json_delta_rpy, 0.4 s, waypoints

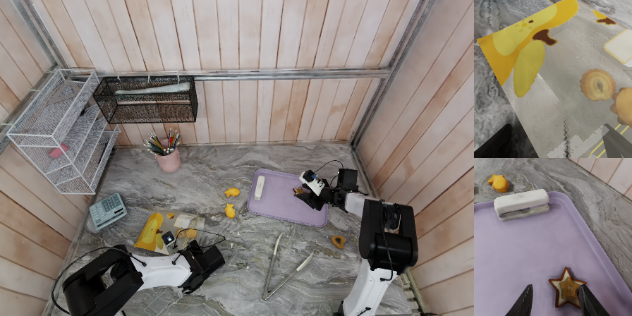R 457 -273 56, 54 64 -55, 80 -59 10, 47. L 247 193 15, 61 47 -64, 60 -80 -1, 93. Camera -61 -26 894, 64 0 -77, -2 -100 -2

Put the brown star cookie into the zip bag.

{"right": {"position": {"x": 7.8, "y": -18.4, "z": 12.0}, "rotation": {"roll": 2.0, "pitch": -1.9, "yaw": -0.3}, "grip": 0.50}, "left": {"position": {"x": -8.3, "y": 1.2, "z": -9.6}, "rotation": {"roll": 0.1, "pitch": 3.5, "yaw": -0.1}}}
